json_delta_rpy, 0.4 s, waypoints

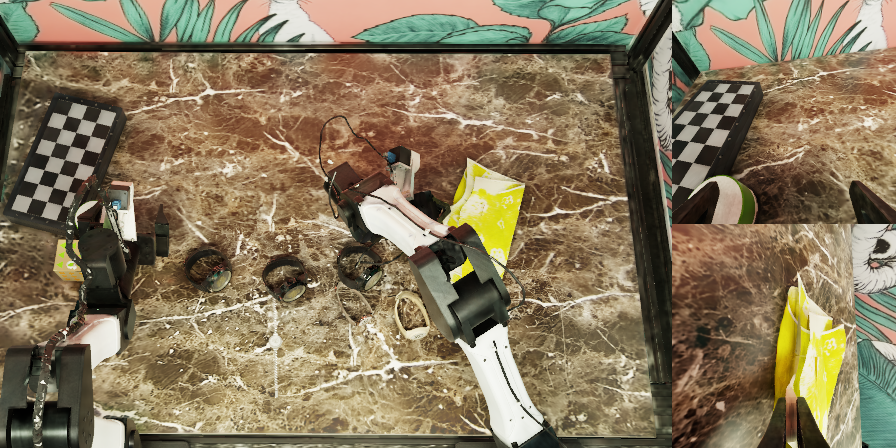R 418 -201 37, 37 -74 -57, -9 -63 77, 9. L 390 312 103, 91 1 -41, -4 -99 -11, 92. Camera -129 -21 1383, 36 0 -93, 0 -100 0

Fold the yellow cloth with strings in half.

{"right": {"position": {"x": 18.2, "y": 9.6, "z": 15.5}, "rotation": {"roll": 0.3, "pitch": -7.3, "yaw": -0.2}, "grip": 0.00}, "left": {"position": {"x": 0.0, "y": 0.0, "z": 0.1}}}
